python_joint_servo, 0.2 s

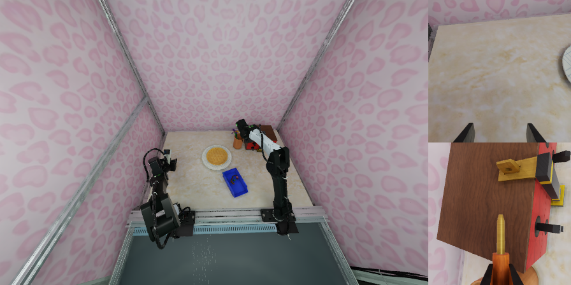R joints 22 126 119 -59 41 107, 513 -215 177, 52 -50 -69, -83 -10 -55, 13. L joints 26 66 30 3 32 18, 334 368 151, 86 -16 -48, -17 -99 1, 42. Camera -134 87 887, 64 -1 -77, -2 -100 -1
right.servo_j([0.391, 2.204, 2.080, -1.031, 0.722, 1.868])
right.gripper.move(0.013)
left.servo_j([0.453, 1.160, 0.520, 0.057, 0.559, 0.309])
left.gripper.move(0.042)

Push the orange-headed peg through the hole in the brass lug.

right.servo_j([0.354, 2.295, 2.233, -1.150, 0.769, 2.001])
right.gripper.move(0.000)
left.gripper.move(0.043)
